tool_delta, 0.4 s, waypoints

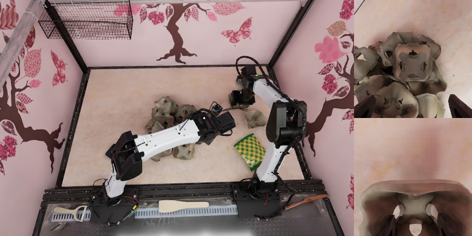R 319 844 564, -2 97 23, 100 1 5, 52. L 93 744 379, -5 81 58, 78 39 -48, 92. Camera 917, 0 87 49, 100 0 0

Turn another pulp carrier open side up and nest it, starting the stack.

R501501523497501502514 L500500500500500500501
